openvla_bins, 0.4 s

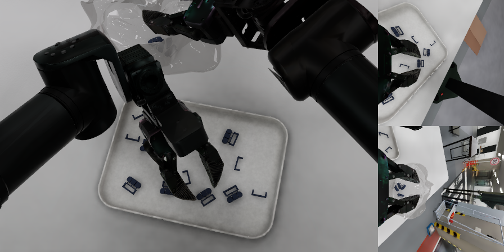R -60 -206 850, -70 -26 67, 51 -83 21, 37. L 23 106 855, 37 74 56, -84 53 -14, 36. Camera 852, -7 -37 -92

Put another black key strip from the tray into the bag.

128 128 128 128 128 128 100 128 130 132 128 128 127 43
